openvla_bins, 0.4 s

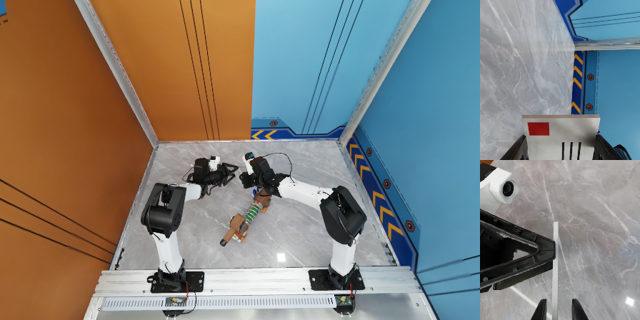R 15 79 930, -52 -3 85, 84 -18 51, 23. L -26 57 959, 84 -20 51, 27 -65 -71, 58. Camera 892, -2 -63 -78

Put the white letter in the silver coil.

128 128 128 128 128 127 29 128 128 128 128 128 128 145
